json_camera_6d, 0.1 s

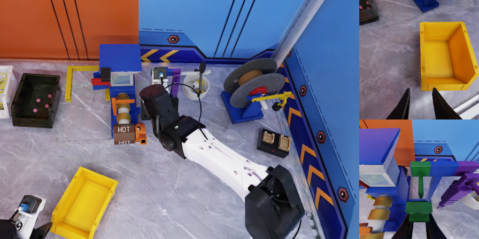R -71 -71 800, -19 -50 85, 98 -5 19, 20. L -341 258 660, 12 -15 98, 93 36 -6, 37. Camera 847, 14 -50 -85
{"right": {"position": [-0.071, -0.071, 0.800], "rotation": [0.058, -0.866, -0.496, 0.980, -0.046, 0.195], "gripper": 0.020}, "left": {"position": [-0.341, 0.258, 0.660], "rotation": [0.342, -0.922, -0.183, 0.932, 0.358, -0.060], "gripper": 0.037}}

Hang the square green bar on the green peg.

{"right": {"position": [-0.071, -0.074, 0.802], "rotation": [0.060, -0.866, -0.497, 0.981, -0.042, 0.192], "gripper": 0.007}, "left": {"position": [-0.341, 0.258, 0.660], "rotation": [0.342, -0.921, -0.184, 0.932, 0.358, -0.059], "gripper": 0.036}}
